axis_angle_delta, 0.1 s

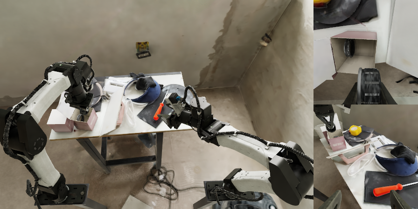R 294 -81 198, 53 78 -34, 82 -57 -1, 66. L 336 287 159, 4 10 -99, -17 -98 -10, 26. Camera -129 -31 863, 56 -2 -83, -2 -100 1

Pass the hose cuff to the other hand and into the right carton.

right position: 0.0 0.0 0.0; rotation: -0.04 -0.49 -0.87 0.3; gripper: 6.6
left position: 0.5 1.8 0.1; rotation: 0.65 -0.75 -0.12 4.0; gripper: 1.5
